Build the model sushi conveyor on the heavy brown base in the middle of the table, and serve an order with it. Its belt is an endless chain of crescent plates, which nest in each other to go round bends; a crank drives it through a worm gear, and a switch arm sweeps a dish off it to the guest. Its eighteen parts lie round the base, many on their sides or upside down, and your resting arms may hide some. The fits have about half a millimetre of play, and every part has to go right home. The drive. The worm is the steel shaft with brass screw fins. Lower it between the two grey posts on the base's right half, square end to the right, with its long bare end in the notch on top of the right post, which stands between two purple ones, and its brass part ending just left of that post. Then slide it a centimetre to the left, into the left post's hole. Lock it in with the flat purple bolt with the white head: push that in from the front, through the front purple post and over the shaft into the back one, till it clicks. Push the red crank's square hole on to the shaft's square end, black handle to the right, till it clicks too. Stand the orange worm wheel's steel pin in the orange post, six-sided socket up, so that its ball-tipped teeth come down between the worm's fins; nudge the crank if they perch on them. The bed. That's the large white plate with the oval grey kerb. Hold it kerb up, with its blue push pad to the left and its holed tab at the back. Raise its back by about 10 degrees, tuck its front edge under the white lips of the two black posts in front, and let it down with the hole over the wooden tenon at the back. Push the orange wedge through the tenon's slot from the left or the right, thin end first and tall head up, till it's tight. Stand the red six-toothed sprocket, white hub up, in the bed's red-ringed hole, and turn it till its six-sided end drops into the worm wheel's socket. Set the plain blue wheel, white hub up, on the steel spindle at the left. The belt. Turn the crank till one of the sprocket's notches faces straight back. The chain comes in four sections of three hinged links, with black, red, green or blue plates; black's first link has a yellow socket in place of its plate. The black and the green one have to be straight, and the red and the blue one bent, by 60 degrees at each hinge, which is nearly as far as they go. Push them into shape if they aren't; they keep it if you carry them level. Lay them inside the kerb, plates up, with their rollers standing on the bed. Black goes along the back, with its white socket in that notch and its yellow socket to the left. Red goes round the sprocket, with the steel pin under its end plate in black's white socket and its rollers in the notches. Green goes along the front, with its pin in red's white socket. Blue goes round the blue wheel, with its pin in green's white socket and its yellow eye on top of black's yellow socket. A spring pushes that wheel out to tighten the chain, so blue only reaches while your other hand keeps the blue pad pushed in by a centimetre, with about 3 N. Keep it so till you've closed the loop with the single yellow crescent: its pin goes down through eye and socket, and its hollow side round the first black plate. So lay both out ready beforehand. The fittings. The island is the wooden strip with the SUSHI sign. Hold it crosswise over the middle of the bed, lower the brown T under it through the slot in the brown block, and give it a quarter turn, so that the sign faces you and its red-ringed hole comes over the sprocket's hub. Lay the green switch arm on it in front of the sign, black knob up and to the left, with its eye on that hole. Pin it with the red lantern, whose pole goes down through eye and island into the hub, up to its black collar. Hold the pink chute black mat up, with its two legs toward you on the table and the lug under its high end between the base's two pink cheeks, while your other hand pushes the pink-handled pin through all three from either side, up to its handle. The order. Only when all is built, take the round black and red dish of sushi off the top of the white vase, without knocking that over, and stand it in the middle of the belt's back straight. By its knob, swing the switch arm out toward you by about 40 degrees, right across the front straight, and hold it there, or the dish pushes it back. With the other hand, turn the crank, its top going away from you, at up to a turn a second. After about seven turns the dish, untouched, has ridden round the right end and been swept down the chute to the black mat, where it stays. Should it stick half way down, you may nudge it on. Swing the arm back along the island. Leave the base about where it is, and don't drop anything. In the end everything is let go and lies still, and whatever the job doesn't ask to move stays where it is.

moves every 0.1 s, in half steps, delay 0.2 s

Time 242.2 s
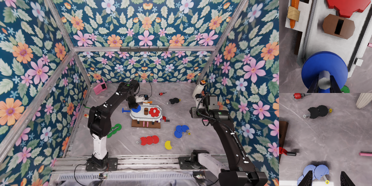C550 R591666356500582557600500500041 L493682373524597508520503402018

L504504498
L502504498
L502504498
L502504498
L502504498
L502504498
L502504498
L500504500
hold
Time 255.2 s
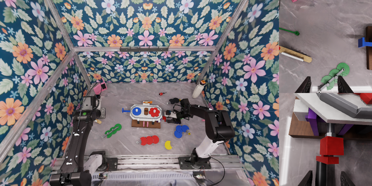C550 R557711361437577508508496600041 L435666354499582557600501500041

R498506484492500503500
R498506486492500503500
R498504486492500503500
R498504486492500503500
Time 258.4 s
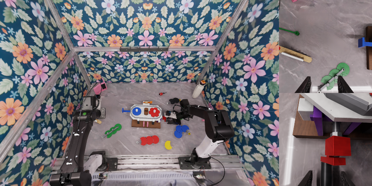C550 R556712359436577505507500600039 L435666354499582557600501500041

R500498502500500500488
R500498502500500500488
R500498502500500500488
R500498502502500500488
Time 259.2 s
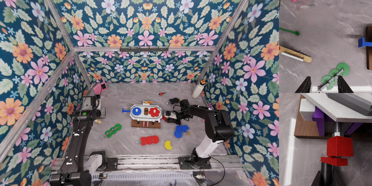C550 R556712359436577504507501600015 L435666354499582557600501500041

R500498504502500500495
R500498502502500500504
R500498502
R500498504
R500498502
R500498504
R500498504
R500498502
R500498502
R500498502
R500498504
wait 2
R496494498
R491490493502500504500
R486482484
R483474474503498506500
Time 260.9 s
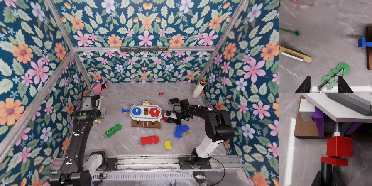C550 R556712359436577505508501600015 L435666354499582557600501500041

R483464472503496506500
R483456474503496506500
R486454482501496506500
R487454489503496506500
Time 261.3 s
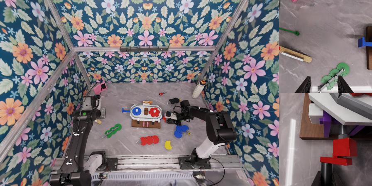C550 R556710356436577505509501600015 L435666354499582557600501500041

R490460497504496504500
R494466503502496502500
R494470503
R493474505504496502500
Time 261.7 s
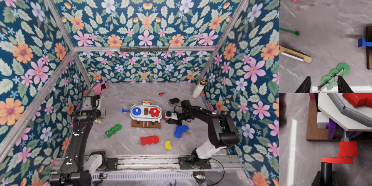C550 R556707355436577505509502600015 L435666354499582557600501500041

R493478505506496503500
R493480505506496503500
R493480505506496503500
R493480505506496503500
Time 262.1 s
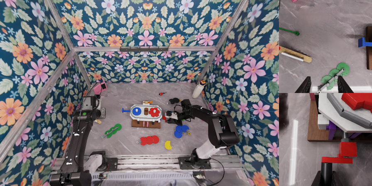C550 R556706354436577504509503600015 L435666354499582557600501500041

R493480505506496503500
R493480505506496503500
R493482505506496503500
R493484505508496503500
R493486505508496503500
R493488505506496503500
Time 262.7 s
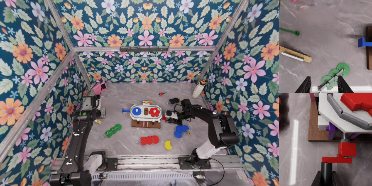C550 R556705355436577504509503600015 L435666354499582557600501500041

R493490505506496503500
R493490505506498503500
R493492505506498503500
R491492505506498503500
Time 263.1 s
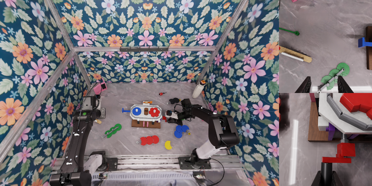C550 R556705355436577504509503600015 L435666354499582557600501500041

R491492505506498503500
R493492505506498503500
R493492505506498503500
R491492505506498503500
R493492505506498503500
R493492505506498503500
R491488505506496505500
R489484505508496505500
R487472509507496507500
R486462515507496507500
R490464517508496505500
R492474519508496505500
R493482513506496505500
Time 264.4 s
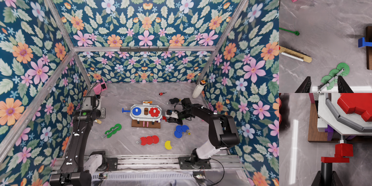C550 R556702356437578504509503600015 L435666354499582557600501500041

R491486511506496505500
R491490509505498507500
R491492507505498507500
R491492507505498507500
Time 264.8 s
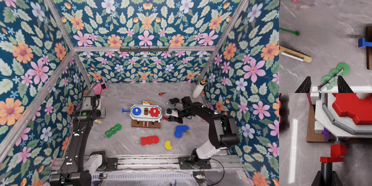C550 R556701357437578504509502600015 L435666354499582557600501500041

R491492507505498507500
R491492507505498507500
R491492507505498507500
R491492507505498507500
R491494505503498506500
R491494505503498506500
R491494505503498506500
R491494505503498506500
R491494505503498506500
R491494505503498506500
R492494503503498506500
R492494503501498506500
R492494503
R492494503
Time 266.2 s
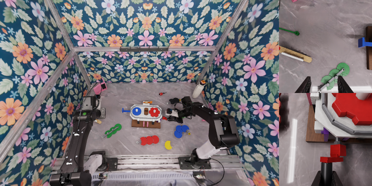C550 R556701357437578504508501600015 L435666354499582557600501500041

R494496501502500502521
R496500500500500500521
R502504500498502496514
R520514498495506487500
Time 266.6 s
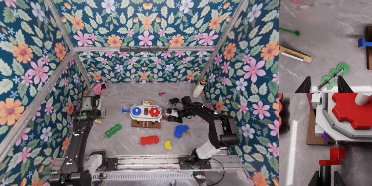C550 R553699357432574505505499600035 L435666354499582557600501500041

R526518499496508483500
R528520499494508481500
R530522497494508479500
R530522497494508479500
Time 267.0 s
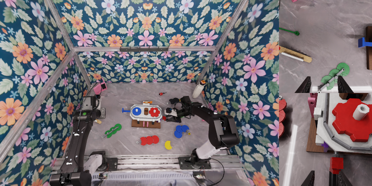C550 R552698357430572504504498600035 L435666354499582557600501500041

R530522497494508479500
R530522497494508479500
R530522499494508479500
R530522499494508479500
R530522499494508479500
R530522499494508479500
R530522499494508479500
R538512498496508479500
R545504497496508481500
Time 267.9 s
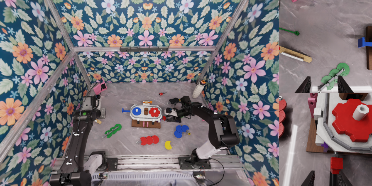C550 R552698357431572504504498600035 L435666354499582557600501500041

R549486495496506483500
R551474495498504486500
R549466493500502486500
R546466487498500486500
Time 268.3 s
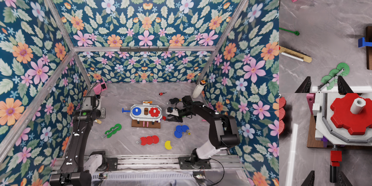C550 R556695358432573505507500600035 L435666354499582557600501500041

R540472482495498487500
R536478482495498487500
R528492497493510487500
R519504514493522487500
